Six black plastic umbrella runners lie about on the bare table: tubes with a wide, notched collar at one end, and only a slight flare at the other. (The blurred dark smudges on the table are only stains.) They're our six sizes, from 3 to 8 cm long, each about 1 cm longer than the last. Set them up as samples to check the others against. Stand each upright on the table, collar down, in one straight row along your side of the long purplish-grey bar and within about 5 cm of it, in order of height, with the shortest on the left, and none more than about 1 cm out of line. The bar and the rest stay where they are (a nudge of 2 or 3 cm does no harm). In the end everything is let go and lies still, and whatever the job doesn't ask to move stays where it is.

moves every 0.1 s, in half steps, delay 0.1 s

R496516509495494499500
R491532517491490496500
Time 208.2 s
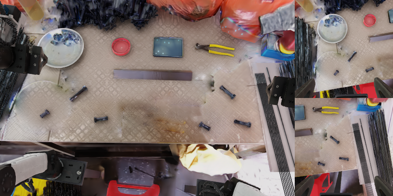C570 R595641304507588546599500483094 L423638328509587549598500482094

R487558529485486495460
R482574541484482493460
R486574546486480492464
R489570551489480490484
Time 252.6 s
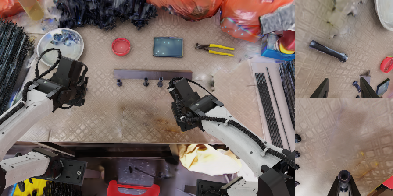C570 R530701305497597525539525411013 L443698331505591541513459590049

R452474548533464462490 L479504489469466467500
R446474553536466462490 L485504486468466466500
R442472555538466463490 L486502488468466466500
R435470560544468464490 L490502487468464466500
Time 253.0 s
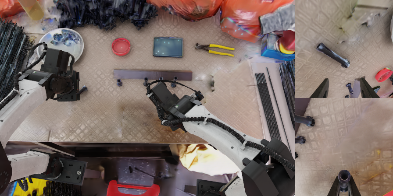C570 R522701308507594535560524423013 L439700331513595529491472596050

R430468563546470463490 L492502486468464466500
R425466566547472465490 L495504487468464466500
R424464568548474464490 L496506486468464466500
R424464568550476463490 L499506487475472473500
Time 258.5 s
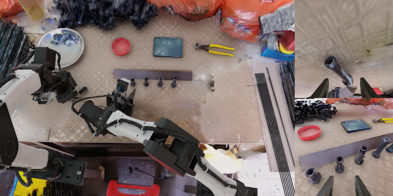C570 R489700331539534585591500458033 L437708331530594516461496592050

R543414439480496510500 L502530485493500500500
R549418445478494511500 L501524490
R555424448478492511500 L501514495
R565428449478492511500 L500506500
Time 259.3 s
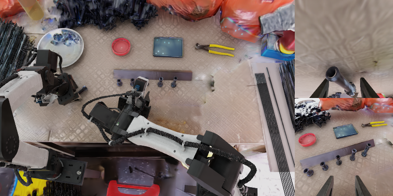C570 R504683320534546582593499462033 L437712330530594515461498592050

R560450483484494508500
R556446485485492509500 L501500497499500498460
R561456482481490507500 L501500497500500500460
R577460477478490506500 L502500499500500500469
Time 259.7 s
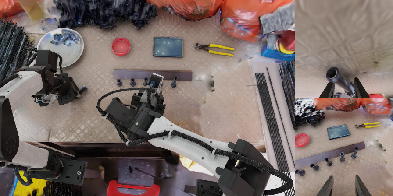C570 R514677318532552579593498464033 L437712330530594514461499592013

R555462483485492509500 L502498499500500500487
R554460482485490509500 L501498502500500500488
R561466477481490507500 L499498503500500500488
R578464474478490506500
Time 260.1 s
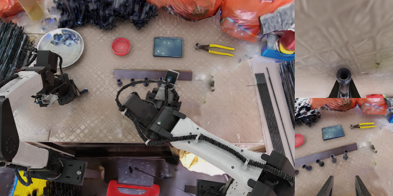C570 R523671317529557577594498466033 L437712330530594514461499592013

R559466478484490508500
R557466475484488508500
R561472473480486505500
R576470471477486504500
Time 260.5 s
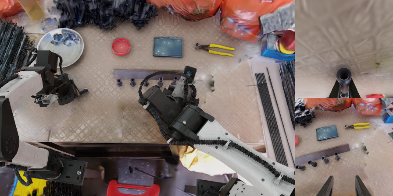C570 R534665316527562574594499467033 L437713330530594514461499592013

R556474473482488506500
R553474471482486509500
R556478469479484508500
R573472470477486509500
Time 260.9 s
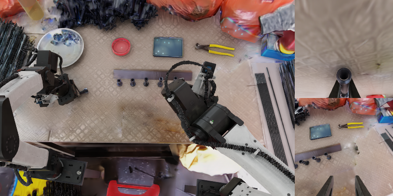C570 R545661315525567570595497468033 L437713330530594514461499592013

R550474470484486508500 L501496502
R543468470485482509500
R546464472486482511500
R564452474485484514500
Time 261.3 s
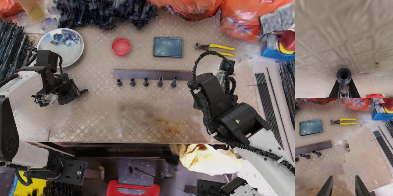C570 R557660312525574563595493470033 L437712330530594514461499592013

R539450476494484513500
R532448476495480515500
R536452474492478514500
R557446475490480515500
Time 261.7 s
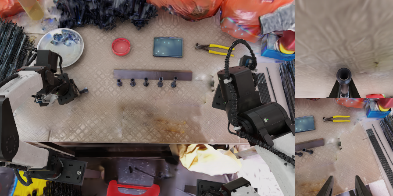C570 R568656310523578558595494471033 L437712330530594514461499592013

R532450476497480514500
R525450476495476515500
R529452474495476515500
R548444476495480515500
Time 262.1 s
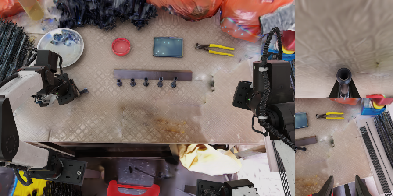C570 R578651308520582554596494472033 L437712330530594514461499592013

R526458482496480512500
R511468484494476513500
R507472484492474514500
R514466485495480515500
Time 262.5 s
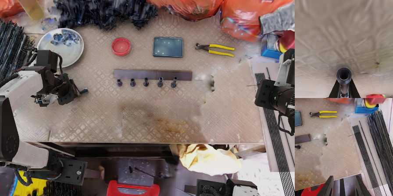C570 R589647306517586548597495475033 L437712330530594514461499592013

R509466488498480513500
R497470488500480512500
R488474491503482512500
R487472494504486511500
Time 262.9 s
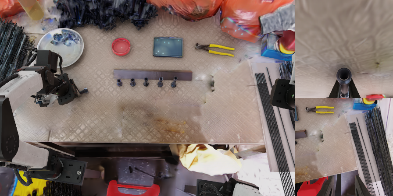C570 R594645304515588544597495478033 L437712330530594514461499592013

R488472496506488510500
R491470496508488509500
R492472495509490511500
R492470495507490512500
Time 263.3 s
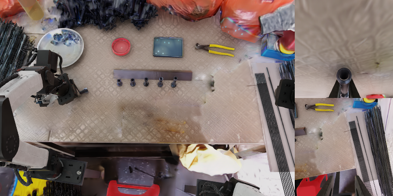C570 R596644304514589543598495480033 L437712330530594514461499592013

R489472497509490511500
R484474500509490511500
R478476499511490510500
R478476502511492510500
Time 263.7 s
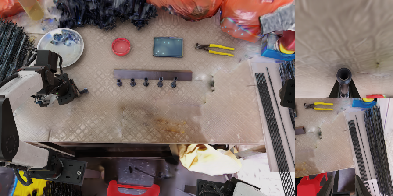C570 R598643303512590542598496481033 L437712330530594514461499592013

R478474502511492510500
R478474502512492509500
R480478502510494508500
R484488500507496508500
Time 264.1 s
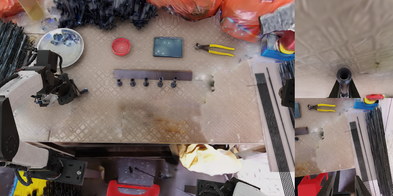C570 R596642304509589544598498483033 L437712330530594514461499592013

R490490499505498504500
R495492499
R498494497
R499494498
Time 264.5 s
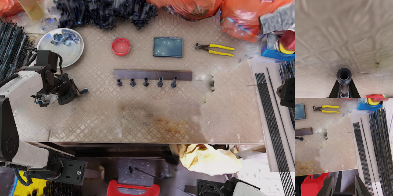C570 R595641304506589545599501484033 L437712330530594514461499592013

R501496497
hold
hold
hold
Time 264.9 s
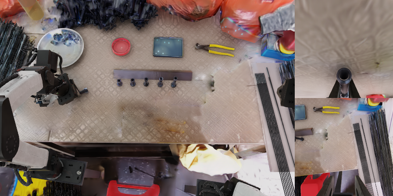C570 R595640303507588546599501484033 L437712330530594514461499592013

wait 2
L504484500503506505490
L509468499505514509490
L523456500510526517490
L531454498513538525490
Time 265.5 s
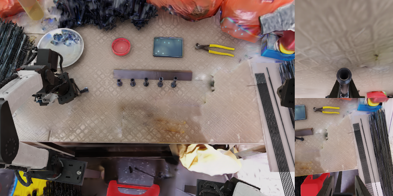C570 R595640303507588546599501484033 L439708331531594516465496593013

L535466493511544531490
L533476492511546533490
L531484493513546534490
L532486495516546535490
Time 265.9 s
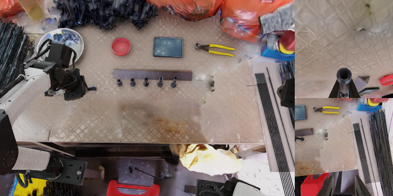C570 R595640303507588546599501484033 L449702330525596515488487598013

L534486498519546535490
L535486505521546534490
L536486509522546533490
L537490511524546532490
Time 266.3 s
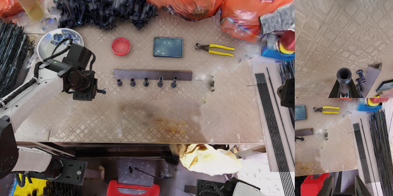C570 R595640303507588546599501484033 L458699328518597518514479597013

L538494510525546534490
L542498512525546534490
L546500514528544535490
L549502520529544534490
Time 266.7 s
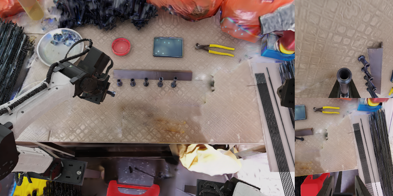C570 R595640303507588546599501484033 L468696327513596525540472587013

L552506520532544534490
L555506525534542533490
L563504532537542531490
L570500535541542529490
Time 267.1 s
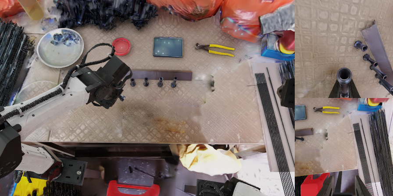C570 R595640303507588546599501484033 L477696324508595532563470572013

L575500536542540528490
L578498537545540529490
L584498539547538528490
L587498537549536527490
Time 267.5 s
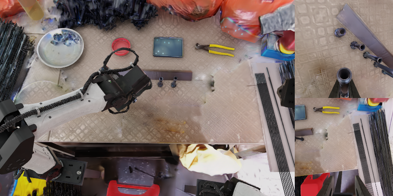C570 R595640303507588546599501484033 L490696324507590543580469551013

L592496536550534526490
L594496537553532527490
L568496536545522520490
L568494536545518520490
